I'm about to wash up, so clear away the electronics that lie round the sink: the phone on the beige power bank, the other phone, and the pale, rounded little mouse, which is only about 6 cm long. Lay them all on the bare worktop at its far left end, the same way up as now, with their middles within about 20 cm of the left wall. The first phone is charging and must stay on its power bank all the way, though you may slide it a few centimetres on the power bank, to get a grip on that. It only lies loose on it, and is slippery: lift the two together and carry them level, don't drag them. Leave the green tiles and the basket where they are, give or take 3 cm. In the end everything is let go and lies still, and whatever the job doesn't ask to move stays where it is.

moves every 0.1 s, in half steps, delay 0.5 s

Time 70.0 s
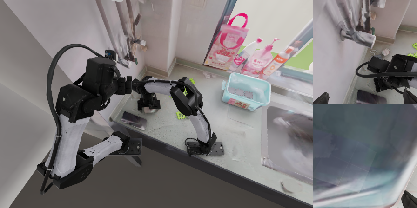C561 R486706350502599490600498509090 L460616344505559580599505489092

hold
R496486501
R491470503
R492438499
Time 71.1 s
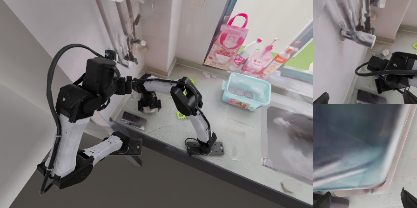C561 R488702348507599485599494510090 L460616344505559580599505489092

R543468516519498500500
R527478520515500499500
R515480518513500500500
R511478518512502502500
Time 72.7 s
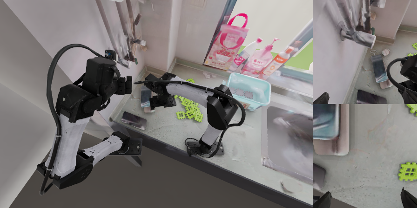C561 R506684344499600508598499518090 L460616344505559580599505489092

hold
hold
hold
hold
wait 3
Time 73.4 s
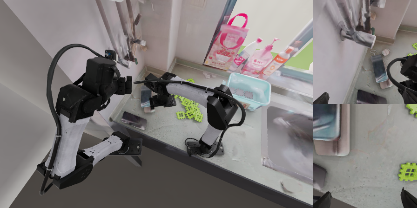C561 R506683345499600509598499518090 L460616344505559580599505489092

done
